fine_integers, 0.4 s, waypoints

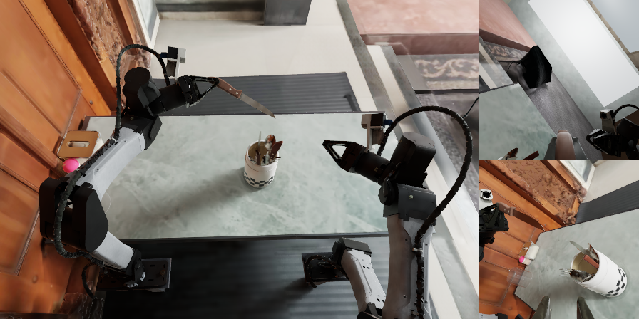R 237 -237 330, 73 63 -28, 29 -66 -70, 23. L 400 48 390, 37 -93 6, -57 -17 80, 12. Camera -132 10 892, 51 -3 -86, -4 -100 1
23650,-23677,32981,-20124,1018,-10880,2321,39988,4829,38968,15497,-2074,8099,1194

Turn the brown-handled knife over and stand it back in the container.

23118,-23378,30800,-20502,1167,-9932,2366,39290,3091,38773,16034,-6555,8142,0
